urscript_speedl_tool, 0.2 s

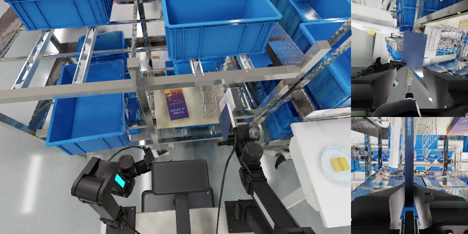R 252 792 282, -12 34 93, -99 1 -13, 11. L -34 865 166, 90 17 41, -43 14 89, 46. Camera 979, 0 92 38, 100 0 0

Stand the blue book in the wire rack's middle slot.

speedl(in_tool([-0.002, 0.003, 0.044, 0.00, 0.00, 0.00]), a=5) # right
rq_move(255) # right
speedl(in_tool([0.000, 0.000, 0.000, 0.00, 0.00, 0.00]), a=5) # left
rq_move(118) # left
